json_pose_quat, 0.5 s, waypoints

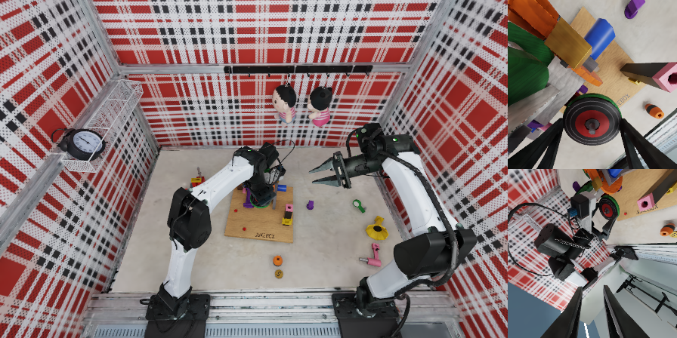R 285 -130 348, 4 89 -46, -65 -33 -69, 31. L 345 26 157, 11 -15 -98, -83 -56 0, 79. Camera -126 56 880, 64 0 -77, -1 -100 0
{"right": {"position": [0.285, -0.130, 0.348], "rotation": [0.494, -0.798, 0.303, 0.165], "gripper": 0.031}, "left": {"position": [0.345, 0.026, 0.157], "rotation": [0.043, 0.880, -0.465, 0.083], "gripper": 0.079}}

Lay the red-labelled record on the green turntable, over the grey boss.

{"right": {"position": [0.285, -0.131, 0.348], "rotation": [0.494, -0.798, 0.303, 0.162]}, "left": {"position": [0.346, 0.026, 0.158], "rotation": [0.043, 0.881, -0.465, 0.080], "gripper": 0.094}}
